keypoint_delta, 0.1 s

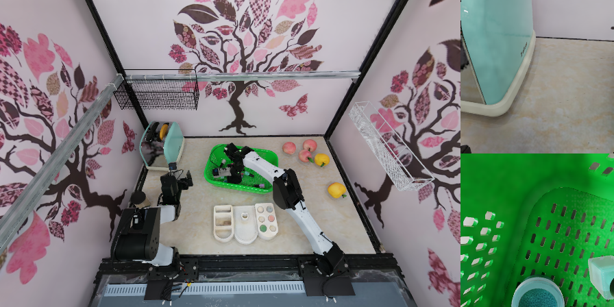R -16 866 532, -34 94 -5, -14 0 99, 41. L -264 769 520, -10 32 94, 99 0 11, 94. Camera 887, -1 76 64, 100 1 0

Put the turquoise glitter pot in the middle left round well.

R499496500496499496495498504 L500500500
